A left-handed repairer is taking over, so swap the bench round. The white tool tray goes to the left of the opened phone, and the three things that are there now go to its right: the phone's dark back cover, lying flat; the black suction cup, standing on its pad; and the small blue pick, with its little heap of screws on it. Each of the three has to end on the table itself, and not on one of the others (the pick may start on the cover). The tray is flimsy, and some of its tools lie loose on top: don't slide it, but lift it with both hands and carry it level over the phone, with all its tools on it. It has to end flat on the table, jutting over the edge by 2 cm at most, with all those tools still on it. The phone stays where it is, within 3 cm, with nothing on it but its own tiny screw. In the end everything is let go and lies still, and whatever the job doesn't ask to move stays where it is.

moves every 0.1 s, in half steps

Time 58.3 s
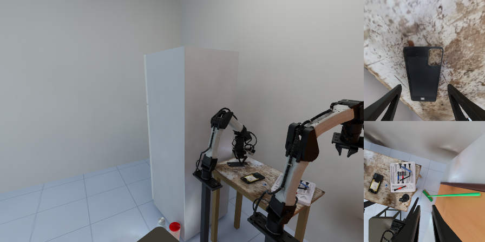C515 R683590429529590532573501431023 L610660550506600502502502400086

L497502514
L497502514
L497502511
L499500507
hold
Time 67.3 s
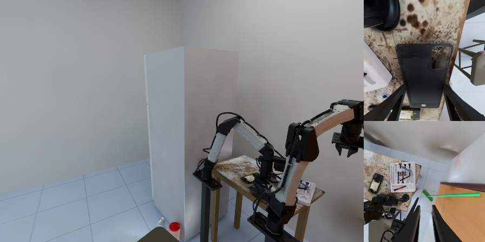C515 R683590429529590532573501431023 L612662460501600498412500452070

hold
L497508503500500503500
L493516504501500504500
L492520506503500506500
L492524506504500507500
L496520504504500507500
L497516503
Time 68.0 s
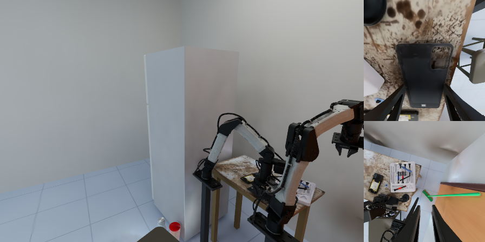C515 R683590429529590532573501431023 L610665461497600500412498452070

L500508503503500503514
L501504501501500501513
L503504503501500501508
L506504506
L506504506
L506504506
L507488501500500497500
L510474501499500496500
L513440498496500490500
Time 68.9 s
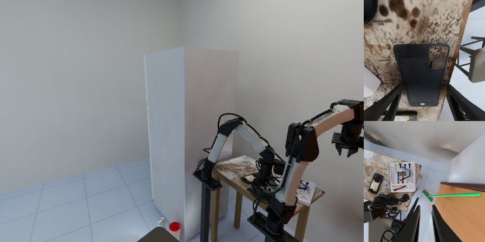C515 R683590429529590532573501431023 L609665461496600500412497452082

L517406497493500484500
L528378503490494479500
L537358508487488473500
R501514510 L548384528488454472495
R502528518 L554418548490424476495
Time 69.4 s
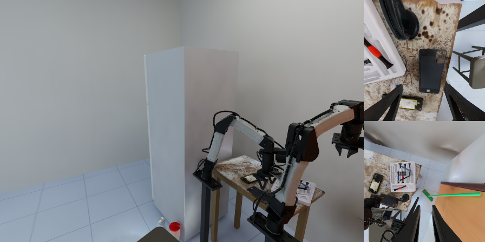C515 R683592429527591532572503431023 L616651460508599494417503444079

R505558535 L561454563491400480492
R507566552500502494500 L575464569493388476492
R513580569500502486500 L588466567493382470492
R525590580501504482500 L598468566491380466492
R533606586500506480500 L605470567493378465492
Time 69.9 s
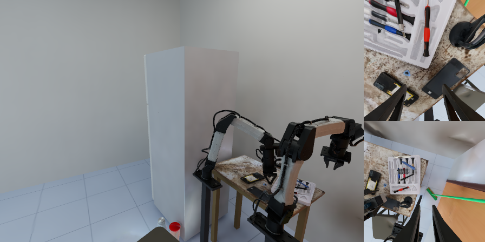C515 R680614440519594530574507433023 L627649471517598499468504405065

R542610589501506479500 L608476570493378465492
R546610590503508477500 L607478571494376466492
R547612592503508477500 L604476574494376466492
R549610584501508482500 L598476571494378466492
R544606575501508484500 L590478569495380465492
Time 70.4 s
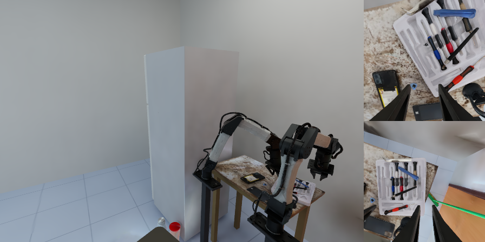C515 R682639456522593529575503434023 L645651482525596511538501408050

R540584553503508486500 L573486560498402470492
R534568539503508486500 L558494552500420475492
R529552528501508487500 L544502543501448479492
R521548521501506490500 L538506538504466482492
R516542515500504492500 L533504529506480483492
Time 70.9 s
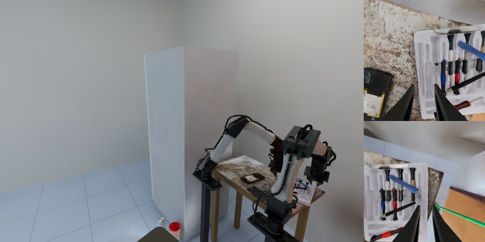C515 R685650462525592530573502432023 L652655488525595518568496426037

R511538508499502493500 L526504525508486486492
R510528507499502493500 L519500524508488489493
R507520507 L513496524508490491500
R507514507 L509494523507490493500
R506514506 L507494524508492494500
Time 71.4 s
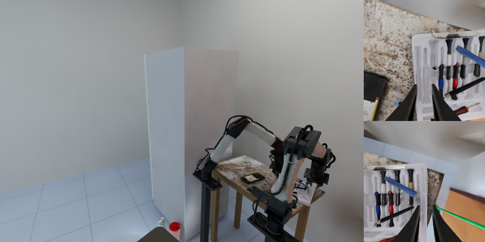C515 R686653462527591530573501431023 L654656488528594518570493428027

R504514504 L507494524508492494500
R501514504 L507494524508492494500
R500510500 L504494521508492494500
R501504499 L503496517506494497500
L501496510
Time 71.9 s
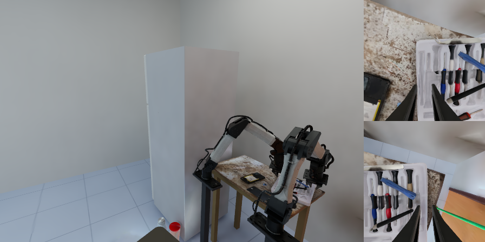C515 R686655463529591529572499431023 L655656491529593523572494431027

L503494503
L501494499
L501496499
L500496497
L500496497
L500496497
L500496497
L500496497
L501496499
L500496497
R494510500500500503500 L497504497
R490518499497500506500 L494512497500502503500
R489528497496500507500 L493522499500502506500
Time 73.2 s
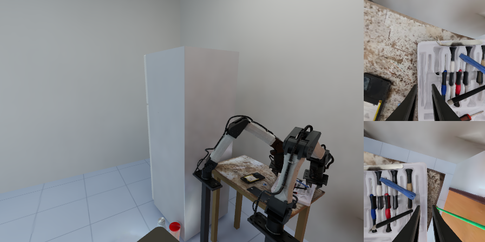C515 R686656462528592528572499431023 L655656491529593523572495431027

R489534497494500509500 L491532497501502507500
R489534497494500509500 L490540499501502510500
R490532499496498507500 L487546499503502511500
R491526497496498507500 L490546499503500511500
R491522497497500506500 L491540497501500510500
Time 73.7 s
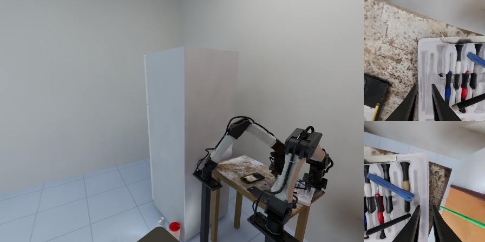C515 R685662462524594525572501431023 L654660491526594524572498431027

R496514499 L494532497501500507500
R496508499 L496522496
R497504500 L496516496
R497504500 L497514497
R497504500 L497514497
R497504500 L496514496
R497504500 L497514497
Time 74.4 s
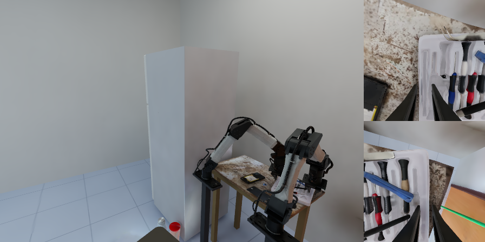C515 R684663461523594525572501431023 L654662492524594524573499431027

L497510497
L499506499
hold
R501500501500498500494 L500502500500500500494
R501500501500498500494 L499502501500502500494
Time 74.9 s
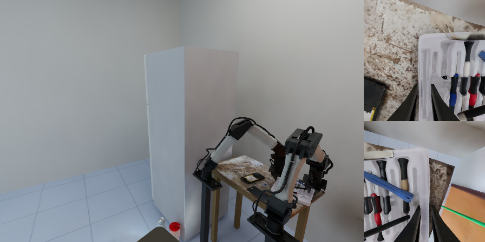C515 R684663461522594525572501431019 L654663492524594525573499432023

R500500500500498500489 L497502500500502500488
R501498501500498500490 L497502500500500503488
R500498500500500500493 L496500501500500503490
R501498499500500500495 L496500501500500503492
R501498499500500500495 L496500501500500503495
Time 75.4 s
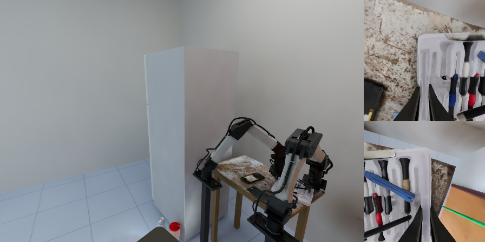C515 R684663461522594525572501431013 L654663491525594524573498431015

R501498499500500500504 L494500500500502503495
R501492499 L496494501500500503504
R501486499 L494488500
R501480499 L497480500
R501472499 L496474499
R501468499 L497470500
R503464500 L499468499
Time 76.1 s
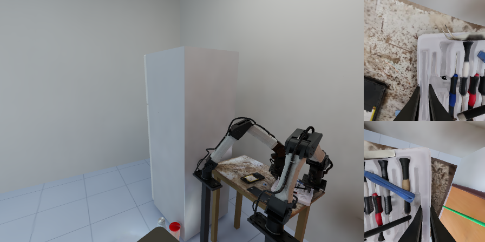C515 R683663461521595525572502431014 L654662491523594524573500431015

R506464500 L500470500
R506466500 L501472501
R506466500 L503474500
R507466501 L503474500
R507466501 L503474500
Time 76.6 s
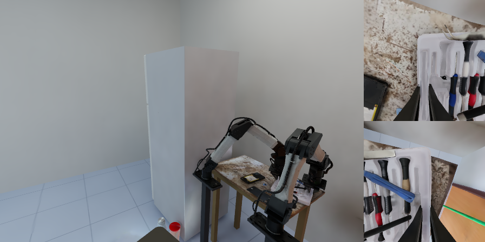C515 R683663461520595525572503431014 L653662491523594524573500431015

R507466501 L504474501
R507470501 L504476501
R507474501 L504480501
R507476501503500494500 L503484500
R507478501 L503486500
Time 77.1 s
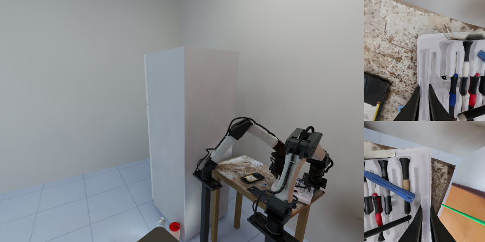C515 R683661461520595524573502431014 L653660491522594524572500431015

R506482503 L503488500
R504486504 L501492501
R504494504 L501496501
R504498504
R504498504
R503498506
R504498504
R504498504
R504498504
R503498506
R504498504
R503500503
R503500503
R501488504 L499488501
R501476504 L499478501
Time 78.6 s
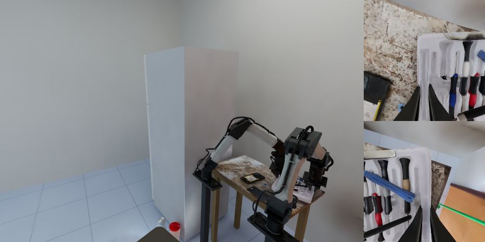C515 R684659461522595524573501431014 L654659491524594524572499431015

R493460510 L492460509
R485448513 L483448514500502503500
R461458529500508503500 L464456537499506504500
R441472546499512507500 L448470556499510507500
R425494556497514509500 L435492568497514509500
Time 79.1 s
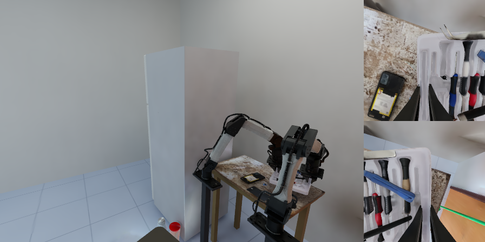C515 R680649469524593528573501432014 L650649498526593527573499432015

R421510554496516510500 L434508570496516507500
R438514534493518507500 L452518548494516506500
R442514527492520506500 L459520544493518504500
R442514527492520506500 L459522547493520504500
R446514523492520506500 L462522541493518504500
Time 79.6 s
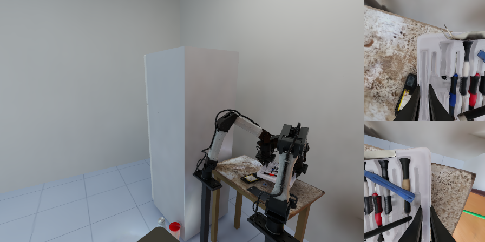C515 R668649481523593527571503429014 L639648511525593526570502429015

R442514530493520507500 L459518547494518503500
R442512533492520506500 L458520551494518503500
R449514532493518504500 L462522544494518503500
R447518537492518506500 L458524551496516504500
R442524539490518507500 L454530556494518506500
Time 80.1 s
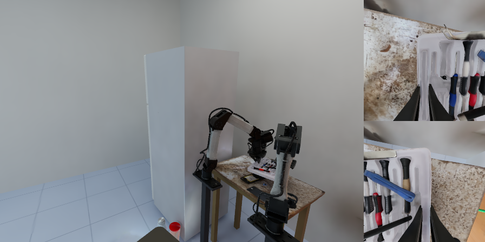C515 R658647490526593527567503425014 L631646522527593524566500425015

R448528536490518507500 L458534548494516506500
R442530539492518509500 L452532551496516507500
R441528540490518507500 L452530554497518506500
R448526536492518506500 L458530548496516504500
R444526540492518506500 L455528554497516503500
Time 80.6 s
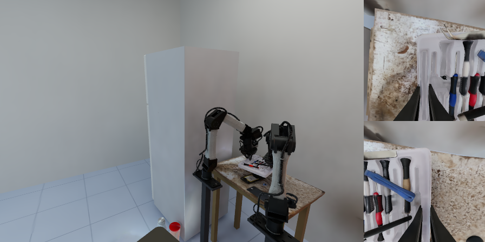C515 R647648501525593525563504423014 L621647534526594522562501422015

R444524540492520506500 L455528554497518503500
R451524536492518506500 L461528548497516503500
R445524539492518506500 L458528551499518504500
R445524539492520506500 L459528553497518503500
R449524534492520503500 L462528547497518503500
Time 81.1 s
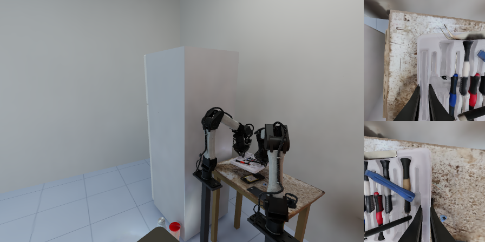C515 R636648511524594524560505420014 L612647546527594520559501419015

R445524539492520503500 L458528551499518501500
R444522540492520503500 L457526553499518501500
R451522536492518503500 L462526547499516501500
R449528534493520501500 L464530546499518501500
R454532527493522501500 L469536540497520500500
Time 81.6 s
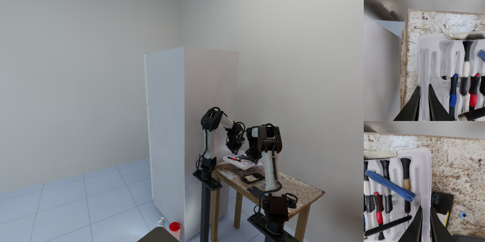C515 R625648521524594523556505417014 L603647557527594520555502417015

R463534520492520500500 L478538531497518500500
R477548511492518500500 L487550521496516499500
R490556501490516499500 L499562510494514500500
R496562499491514497500 L503568506493512499500
R499560499491514497500 L504566504494510497500
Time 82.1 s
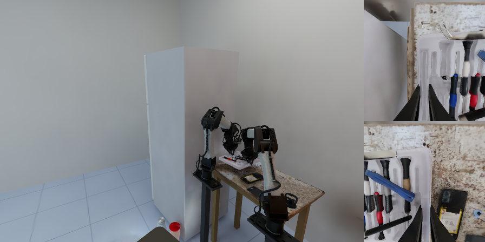C515 R620652525523595521553505415014 L599651561526595519552502415015

R501556499493512496500 L504558504496508499500
R503554500496510496500 L506554503497508497500
R506552500497510494500 L506552503497506497500
R506556500497510494500 L506554503497506497500
R506558500496510496500 L504556501496506499500
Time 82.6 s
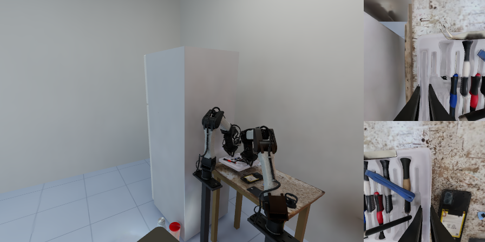C515 R620655525523595519552504415014 L600655562528594518551502414015

R503556500496508496500 L501552501497506500500
R503550500497508497500 L501546501497506500500
R504544499497508497500 L500540500
R504542499497508497500 L501540499496504501500
R503542497496508496500 L500540497496504501500
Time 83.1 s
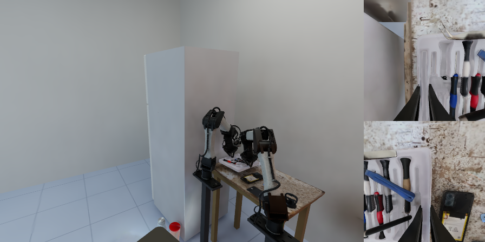C515 R620656525523595519552504415014 L600656562528594519551502414015

R503542497496508496500 L500540497496504501500
R503536497497508497500 L500534497
R503524497499506496500 L499518499
R504510499500506494500 L499504499
R506506500
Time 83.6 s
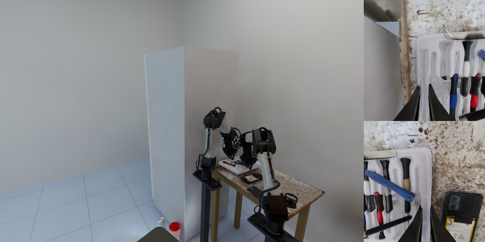C515 R620661525524595518550504413014 L600661562528594517548502413015

R506504497 L497500494
R506504497 L497500494
R506504497 L497500494
R506504497 L497500494
R506504497 L497500494
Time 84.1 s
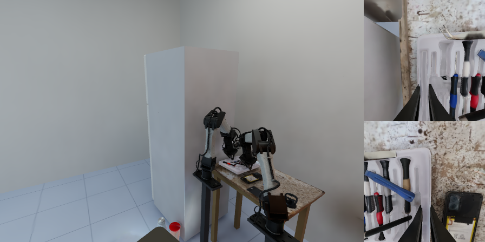C515 R620661525526595518549503413014 L600661562528594518548502413015

R506504497 L499500496
R506504497 L499500496
R506504497 L499500496
R504504499 L499500496
R503504497
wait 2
R500508497 L500504497
R500514497 L500510497
R500518497 L500514497
R501520499 L500516500
R501516499499498501514 L501514501500502500514
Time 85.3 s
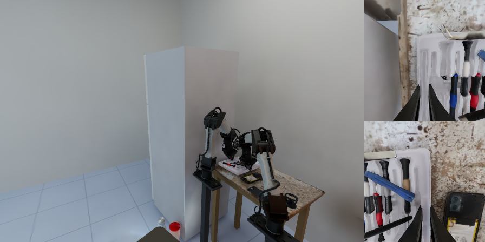C515 R619663525527595518549502413015 L599663562527595517550502413017

R501512499500498500510 L503508500500502500512
R499508496497498503505 L506504503501502499507
R494514483492496506500 L511498511504502496500
R491514480490494507500 L513496513506504494500
R490514479490492507500 L513496513506504494500
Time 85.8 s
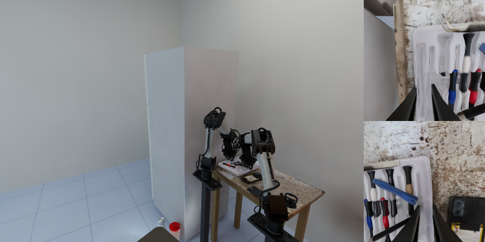C515 R621662527530593521547505412023 L598664560525596515550501414026

R489514480490492507500 L511496511506504494500
R490500485493494507500 L514484514508504491500
R491480492499494507500 L516472515511504489500
R493454496506496506500 L517448517517504486500
R493430499510496504500 L519424518522504480500
